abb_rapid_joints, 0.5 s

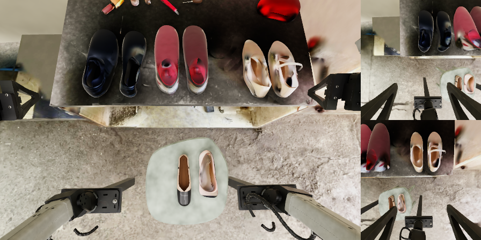R joints -12 79 96 -84 -6 -10, 276 -351 293, 39 3 -92, -1 -100 -4, 94. L joints 12 76 97 -84 5 12, 267 351 314, 46 0 -89, -1 -100 -1, 94. Camera 135 2 638, 23 -1 -97, -2 -100 1
T_ROB_R: MoveAbsJ [-12.2,78.9,95.7,-84.4,-6.3,-9.6], vmax, fine, tool0;
T_ROB_R: g_MoveTo 93.6;
T_ROB_L: MoveAbsJ [12.0,75.7,96.8,-84.4,5.4,11.6], vmax, fine, tool0;
T_ROB_L: g_MoveTo 93.7;

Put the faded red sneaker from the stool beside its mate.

T_ROB_R: MoveAbsJ [-12.2,78.4,97.6,-84.8,-7.0,-12.0], vmax, fine, tool0;
